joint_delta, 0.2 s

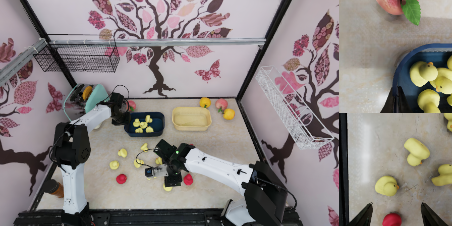R joints 52 88 61 -53 -8 -44, 164 -50 82, 0 22 -98, 99 13 3, 72. L joints -11 127 102 -44 3 -12, 501 205 51, 34 -10 -93, 2 -99 12, 6. Camera -64 -53 796, 65 -1 -76, -2 -100 0

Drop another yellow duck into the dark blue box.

R509482483476494484501 L500500500500500500494
